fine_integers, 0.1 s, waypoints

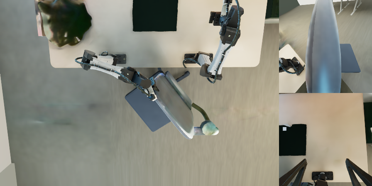R 271 -354 307, 49 1 -87, -2 -100 -2, 93. L -180 -3 270, -60 -61 -53, -61 77 -20, 28. Camera 131 20 1602, -23 6 -97, -1 -100 -6
27146,-35372,30736,-30257,351,-7911,9320,-17950,-258,26992,6022,-21038,5995,2812

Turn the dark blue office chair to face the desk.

27146,-35370,30738,-30256,351,-7912,9320,-20707,-2658,26749,3341,-21345,4404,0
